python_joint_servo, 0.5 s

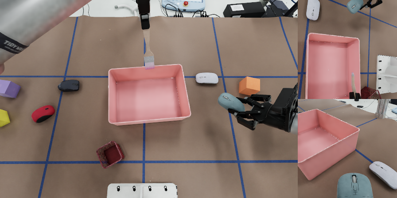R joints 29 -100 100 -4 89 27, 404 -354 128, 49 57 -66, 76 -65 1, 56. L joints -54 -172 -55 -45 -149 59, 568 -15 360, -50 -11 -86, -86 -6 51, 6. Camera 228 -18 684, 34 -1 -94, -1 -100 1
right.servo_j([0.503, -1.747, 1.743, -0.077, 1.549, 0.465])
right.gripper.move(0.056)
left.servo_j([-0.936, -3.008, -0.968, -0.792, -2.602, 1.036])
left.gripper.move(0.006)

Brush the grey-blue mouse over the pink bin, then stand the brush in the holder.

right.servo_j([0.467, -1.880, 1.828, -0.112, 1.435, 0.571])
right.gripper.move(0.016)
left.gripper.move(0.000)
